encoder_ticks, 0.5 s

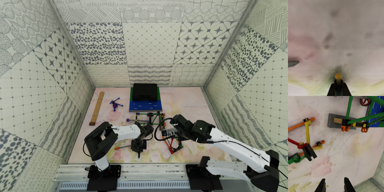R joints 53 64 60 -63 20 -50, 197 -148 192, 48 7 -88, 87 12 48, 25. L joints -54 100 53 -52 11 -51, 116 93 15, -27 0 -96, -2 -100 0, 10. Camera -99 53 877, 64 0 -77, -1 -100 -1
2647,2777,2728,1334,2277,1481,25,1439,3186,2656,1452,2179,1463,10

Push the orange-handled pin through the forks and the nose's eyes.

2647,2777,2728,1334,2277,1481,25,1438,3183,2660,1450,2174,1460,21
